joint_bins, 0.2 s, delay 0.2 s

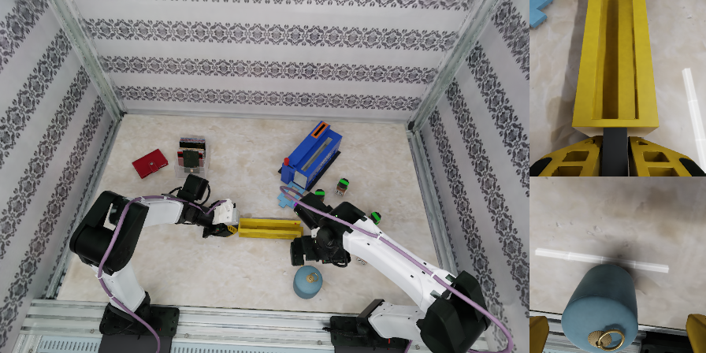R joints 42 75 56 -68 -3 34, 157 -156 120, 1 7 -100, 13 -99 -6, 86. L joints -21 103 45 -8 46 60, 274 77 30, 2 -76 -65, -100 0 -3, 12. Camera -121 -27 954, 53 2 -85, 5 -100 1

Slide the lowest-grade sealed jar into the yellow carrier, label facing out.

85 146 143 134 103 60 194 128 128 128 128 128 128 0
